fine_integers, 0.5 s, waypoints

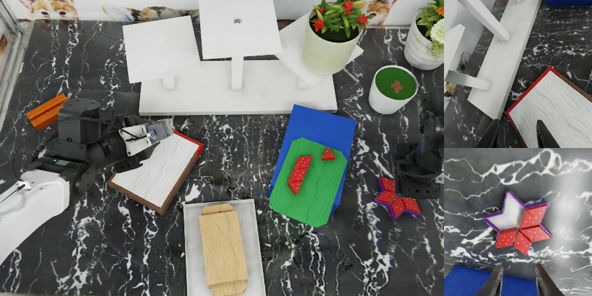R 282 -335 74, 4 -1 -100, -100 5 -4, 37. L 372 163 108, 61 -52 -59, -79 -34 -51, 39. Camera -17 6 836, 44 1 -90, 2 -100 -1
28244,-33451,7416,-21562,22564,-533,3680,37236,16309,10848,21423,-17935,14104,3936

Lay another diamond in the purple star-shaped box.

30858,-23167,13617,-27657,14281,-599,3834,37245,16292,10851,21422,-17925,14097,3972
